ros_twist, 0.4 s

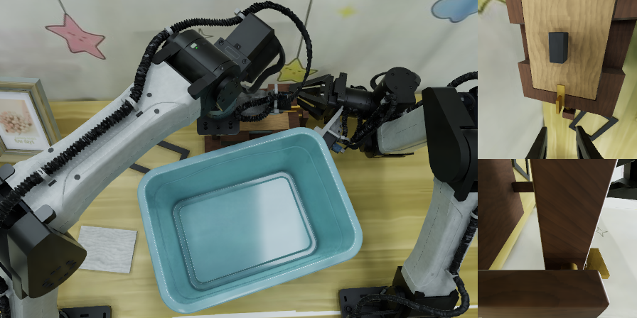R 408 -154 97, 26 97 -1, 2 0 100, 20. L 351 -4 151, 33 -2 -94, -94 2 -33, 29. Camera 59 -5 726, 32 -5 -95, -6 -100 3

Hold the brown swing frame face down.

right_twist: {linear: {x: 0.000, y: 0.001, z: 0.000}, angular: {x: 0.00, y: 0.00, z: 0.00}}
right_gripper: {position: 0.011}
left_twist: {linear: {x: -0.003, y: 0.002, z: 0.001}, angular: {x: 0.00, y: 0.01, z: 0.00}}
left_gripper: {position: 0.030}
